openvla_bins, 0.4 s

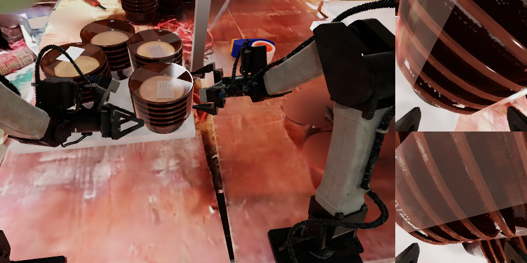R -14 -118 663, -97 5 23, -13 -93 -34, 91. L -167 -33 618, 90 -5 44, 44 24 -87, 93. Camera 554, 7 -62 -78

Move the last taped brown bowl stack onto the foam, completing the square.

128 128 128 128 128 128 247 128 128 128 128 127 129 250
